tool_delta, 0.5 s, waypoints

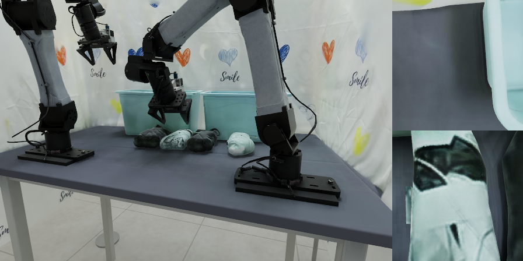R -68 119 712, 20 82 53, 95 -4 -31, 80. L -365 -80 916, 13 90 42, 96 -1 -28, 95. Camera 214, 0 21 98, 100 0 0

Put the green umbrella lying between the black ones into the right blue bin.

R489493582503500500499 L500500500
